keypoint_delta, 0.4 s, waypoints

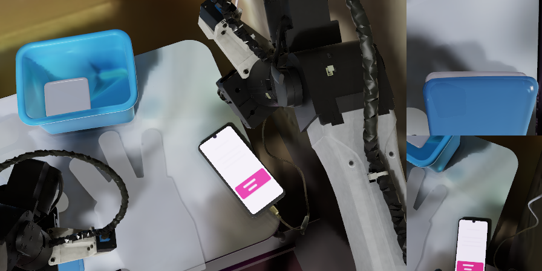R 52 615 310, -34 86 39, 75 -1 66, 45. L -230 838 118, -1 100 1, 17 1 -99, 82. Camera 878, 1 93 36, 100 -1 0

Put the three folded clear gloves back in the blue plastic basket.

R500500500497500497503500503 L500527500499499505501500496
